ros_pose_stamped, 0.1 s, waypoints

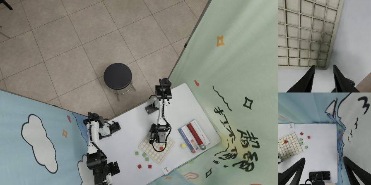R 277 -276 308, 50 -1 -87, -1 -100 1, 94. L 176 103 49, -1 -23 -97, -81 -57 14, 46. Camera 133 -10 1358, -22 11 -97, 46 89 0
right_pose: {position: {x: 0.2770, y: -0.2760, z: 0.3081}, orientation: {x: 0.966, y: -0.002, z: 0.257, w: 0.005}}
right_gripper: {position: 0.0940}
left_pose: {position: {x: 0.1760, y: 0.1026, z: 0.0488}, orientation: {x: 0.884, y: -0.454, z: 0.047, w: 0.104}}
left_gripper: {position: 0.0459}

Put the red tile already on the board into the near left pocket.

left_pose: {position: {x: 0.2031, y: 0.1003, z: 0.0571}, orientation: {x: 0.956, y: -0.281, z: 0.053, w: 0.066}}
left_gripper: {position: 0.0464}
